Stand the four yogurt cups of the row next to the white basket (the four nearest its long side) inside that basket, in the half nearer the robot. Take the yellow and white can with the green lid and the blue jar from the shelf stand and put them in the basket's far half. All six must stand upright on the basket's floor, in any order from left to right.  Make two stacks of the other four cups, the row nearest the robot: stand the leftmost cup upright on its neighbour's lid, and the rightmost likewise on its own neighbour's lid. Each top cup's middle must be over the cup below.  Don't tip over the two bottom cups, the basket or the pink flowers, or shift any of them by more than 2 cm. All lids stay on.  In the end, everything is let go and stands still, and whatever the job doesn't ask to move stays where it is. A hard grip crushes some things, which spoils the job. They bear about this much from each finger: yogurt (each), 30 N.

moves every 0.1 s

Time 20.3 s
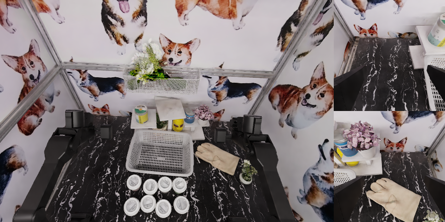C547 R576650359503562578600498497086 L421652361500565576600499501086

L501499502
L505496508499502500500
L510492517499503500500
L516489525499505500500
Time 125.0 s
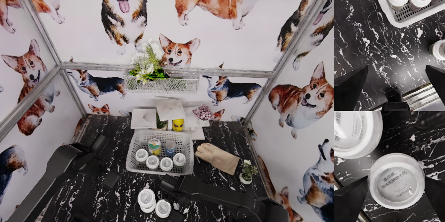C547 R522711295498600501545500589071 L441667313511597521588500453082

R500500500500500500492
R500500500500500500495
R499500500500500500495
R500494500500500500506
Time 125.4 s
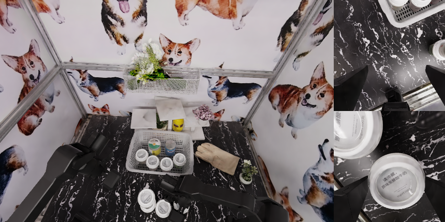C547 R522711295498600501545500589070 L441667313511597521588500453082

R500488501
R500485499
R500485500
R500485500
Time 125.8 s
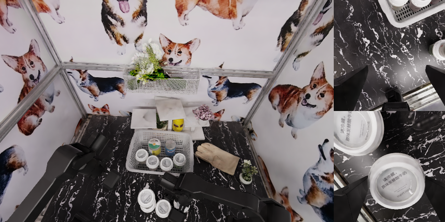C547 R522705296498600501545500589070 L441667313511597521588500453082

R499484500
R500485499
R500485500
R500486499
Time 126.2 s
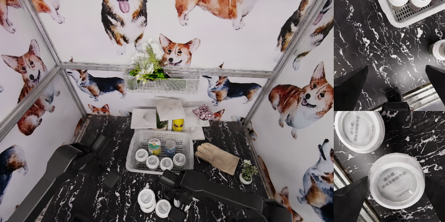C547 R521699296498600501545500589070 L441667313511597521588500453082

R500485500
R500485500
R500485500
R500484500
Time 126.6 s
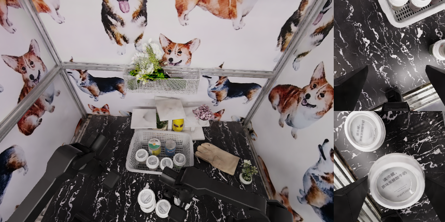C547 R521693296498600501545500589070 L441667313511597521588500453082

R500484500
R500485499
R500485500
R500491500
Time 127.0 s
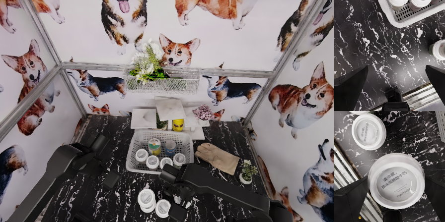C547 R521688296498600501545500589070 L441667313511597521588500453082

R500497500
hold
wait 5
R487498498
R459496493
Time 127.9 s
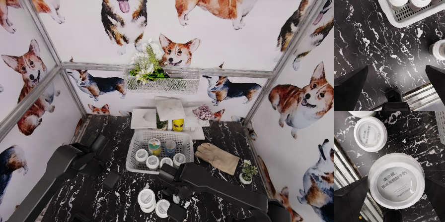C547 R518687295498600501544500590070 L441667313511597521588500453082

R439498485
R446500484500502501500
R474501491
R495500499
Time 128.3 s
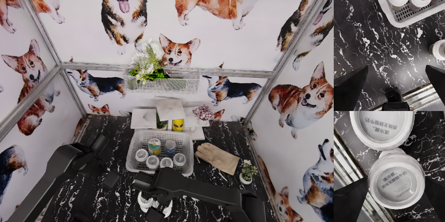C547 R501687291497600501546500589070 L441667313511597521588500453082

hold
hold
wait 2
R500502500
R500504500
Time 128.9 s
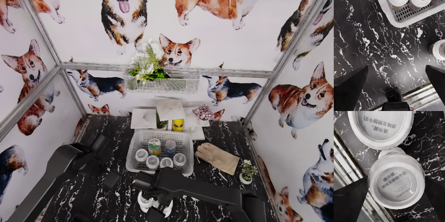C547 R501688291498600501546500589070 L441667313511597521588500453082

R500505500
R500504500
R500504500
R500505501
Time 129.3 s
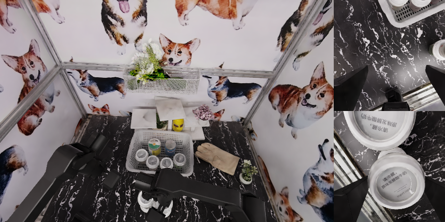C547 R501689291498600501546500589070 L441667313511597521588500453082

R500505500
R500505500
R500503500
hold
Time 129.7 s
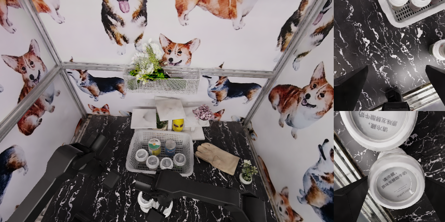C547 R501691291498600501546500589070 L441667313511597521588500453082

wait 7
R500501500500500499514
R500500500500500500512
R500500501500500500507
hold
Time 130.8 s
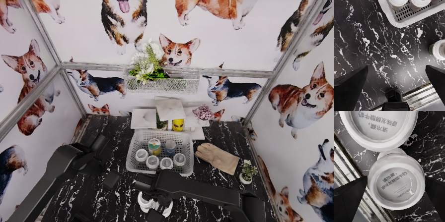C547 R501691292498600501546500589080 L441667313511597521588500453082

hold
hold
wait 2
R500495500
R501488500
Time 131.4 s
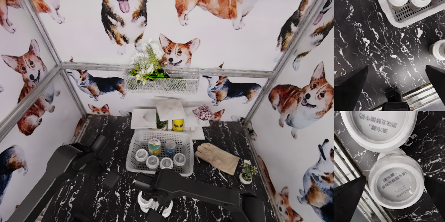C547 R501690292498600501546500589082 L441667313511597521588500453082

R500484499
R500485500
R500485500
R501485500
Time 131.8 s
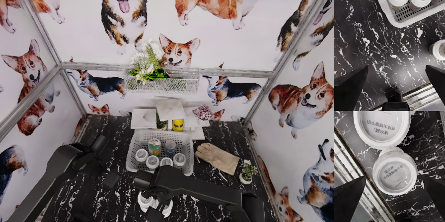C547 R501683292498600501546500589082 L441667313511597521588500453082

R501491500
R501497500
hold
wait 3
R502499503
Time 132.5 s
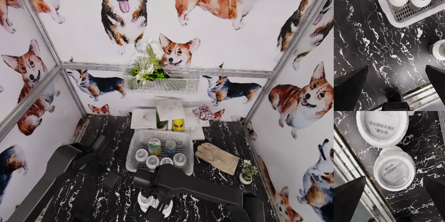C547 R501682292498600501546500589082 L441667313511597521588500453082

R508496511500503501500
R517491521501507503500
R527487530502512504500
R537484535502514505500
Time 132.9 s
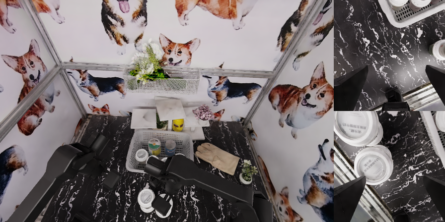C547 R510678301494600503556501583082 L441667313511597521588500453082

R545483536503516505500
R551484533503518505500
R555485527504519505500
R557487521505519504500
